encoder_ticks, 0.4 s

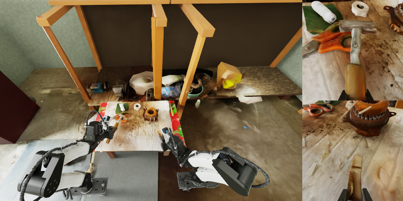R joints 41 69 6 34 10 6, 247 -135 53, 76 44 -47, 49 -87 -2, 19. L joints -12 77 23 18 17 -2, 324 187 67, 69 -46 -56, -42 -88 21, 21. Camera -125 -39 870, 65 -4 -76, -6 -100 0
2513,2836,2120,2439,2159,2121,19,1906,2928,2308,2258,2246,2023,21

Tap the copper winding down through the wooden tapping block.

2418,2784,2254,2344,2027,2018,0,1892,3031,2399,2431,2407,1771,0
